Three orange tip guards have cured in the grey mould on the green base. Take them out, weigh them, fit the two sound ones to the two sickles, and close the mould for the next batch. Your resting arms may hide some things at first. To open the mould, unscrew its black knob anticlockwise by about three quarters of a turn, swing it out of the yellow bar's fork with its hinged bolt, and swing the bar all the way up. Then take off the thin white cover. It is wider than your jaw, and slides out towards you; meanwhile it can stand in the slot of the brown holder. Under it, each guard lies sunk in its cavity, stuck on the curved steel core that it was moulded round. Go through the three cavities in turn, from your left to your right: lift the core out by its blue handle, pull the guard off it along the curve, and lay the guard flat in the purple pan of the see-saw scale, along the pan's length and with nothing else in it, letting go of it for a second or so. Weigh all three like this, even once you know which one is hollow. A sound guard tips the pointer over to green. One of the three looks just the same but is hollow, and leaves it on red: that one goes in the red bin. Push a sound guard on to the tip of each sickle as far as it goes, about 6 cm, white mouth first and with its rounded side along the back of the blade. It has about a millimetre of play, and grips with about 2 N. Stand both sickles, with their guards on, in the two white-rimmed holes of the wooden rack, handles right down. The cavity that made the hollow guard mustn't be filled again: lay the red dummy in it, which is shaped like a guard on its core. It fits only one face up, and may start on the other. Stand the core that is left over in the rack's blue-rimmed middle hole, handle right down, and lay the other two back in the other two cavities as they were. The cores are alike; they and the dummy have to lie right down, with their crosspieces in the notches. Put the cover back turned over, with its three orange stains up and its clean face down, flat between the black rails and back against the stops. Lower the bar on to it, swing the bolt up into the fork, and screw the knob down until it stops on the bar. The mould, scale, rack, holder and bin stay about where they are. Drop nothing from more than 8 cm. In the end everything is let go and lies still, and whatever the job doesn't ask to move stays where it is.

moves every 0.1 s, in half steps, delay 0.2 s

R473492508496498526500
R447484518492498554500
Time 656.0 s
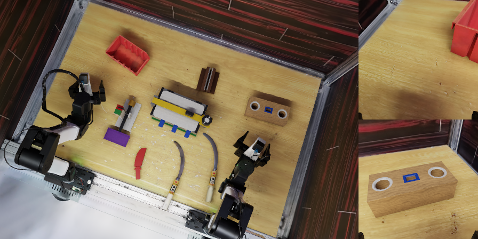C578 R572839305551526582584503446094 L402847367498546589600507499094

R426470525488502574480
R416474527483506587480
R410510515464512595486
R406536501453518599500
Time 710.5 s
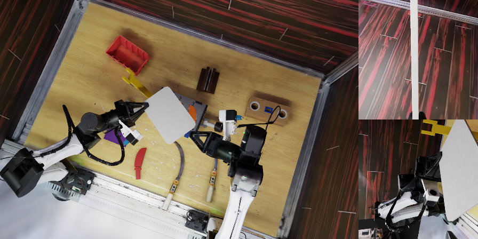C578 R503759296419533548539592502047 L469788326594481527523597487004

L490442469525512482496
L490446483523506483496
L491452491519502485496
L492454493518500485496
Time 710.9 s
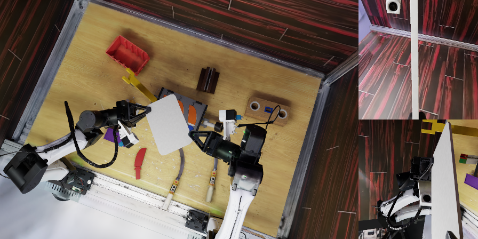C578 R503760296418533547537593499047 L471783320596474511527596490004

L493462499514498487496
L494478501509496491496
L496492502505496496496
hold
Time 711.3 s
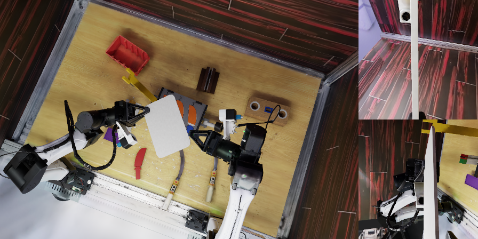C578 R503760296418532547536593500047 L470777319595468507532595496004

L502504505
L502506505
L502506505
L502506505
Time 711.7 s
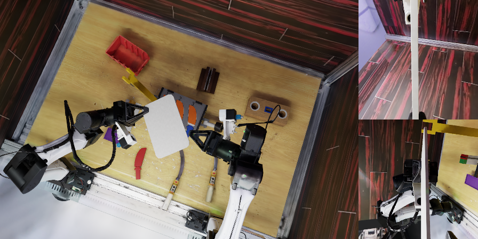C578 R503760296418532547536593500047 L469776319594466507534594498004

L502506505
L502506504
L502506504
L503506501
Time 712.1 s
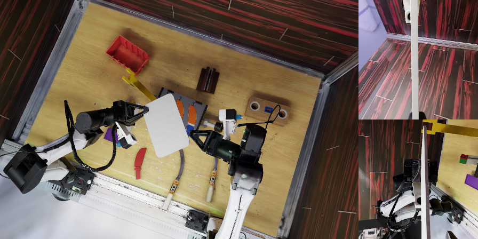C578 R503760296418532547536593500047 L469776319594466508534594499004

L502504499
L502504499
hold
hold
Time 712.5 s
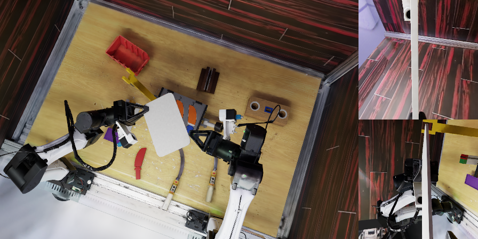C578 R503760296418532547536593500047 L469776320594467509534594498004

hold
R488512508498498501500
R479522516495494502500
R475526522493494503500
R475522527493494503500
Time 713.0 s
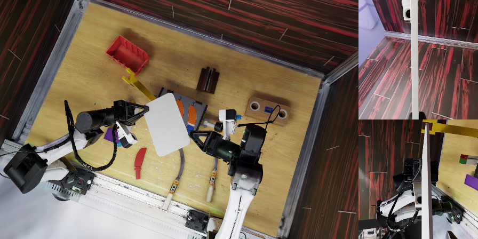C578 R503761296418532547536593500048 L469777320594467509533594498004

R485516525495498502500
R487516524
R487516524
R484516523
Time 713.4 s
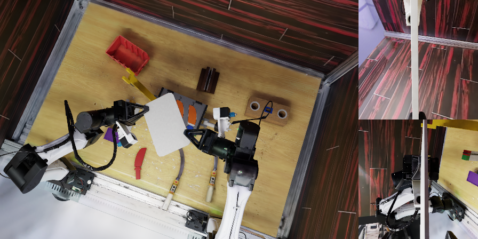C578 R499763298416531544535594500048 L469777320594467509533594498004

R484510523497500499500
R485508520
R485508520
R489510518
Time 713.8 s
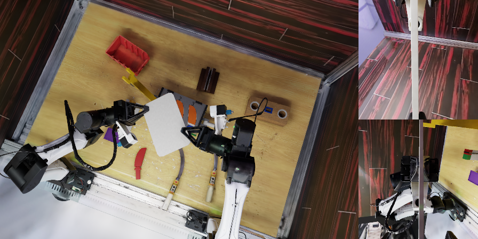C578 R497765300415531542534594499048 L469777320594467509533594498004

R494508516
R497506512
R499506512
R498506510
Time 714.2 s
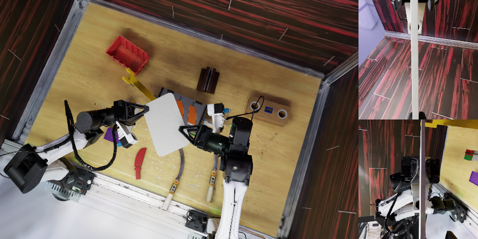C578 R496765301415531542534594500048 L469777320594467509533594498004

R498506510
R497504508
R499504507
R500504504
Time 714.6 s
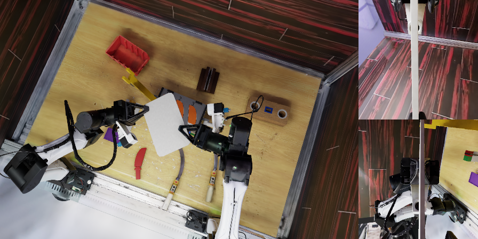C578 R496766301415531542534594499048 L469777320594467509533594498004

R500504504
R499504503
R501502502
hold
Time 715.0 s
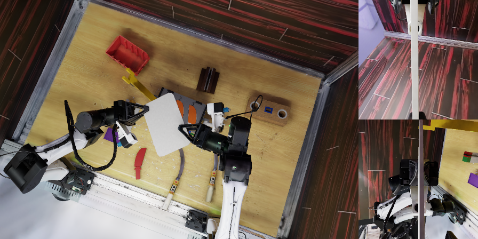C578 R495766302416532543535594499048 L469777320594467509533594498004

hold
hold
hold
hold
